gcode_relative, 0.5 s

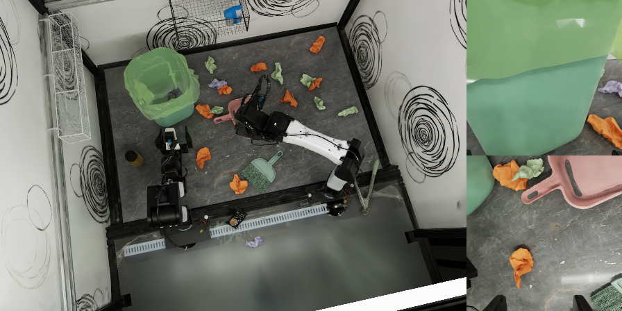R 273 10 212, 37 29 -88, -30 -86 -41, 46. L 347 268 129, 98 -13 -14, -13 -99 0, 92. Camera -103 135 1350, 24 -6 -97, -21 -98 1

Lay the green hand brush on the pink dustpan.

T1 G91 G1 X-61.6 Y-78.3 Z-75.3 A-14.6 B10.1 C-22.4 S45.5
